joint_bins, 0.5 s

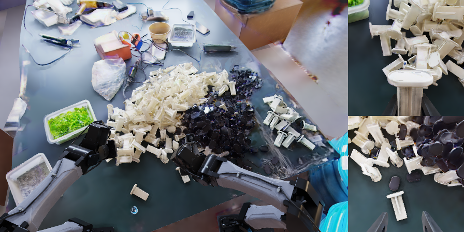R joints 53 74 52 -41 26 43, 235 -112 140, 58 7 -81, 8 -100 -3, 47. L joints -24 73 57 -43 -10 -26, 306 214 162, 54 -3 -84, 7 -99 8, 29. Camera -96 -35 944, 57 -3 -82, -8 -100 -2

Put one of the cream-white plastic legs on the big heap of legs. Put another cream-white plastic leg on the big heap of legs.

126 127 101 145 105 94 167 122 196 193 167 135 159 26
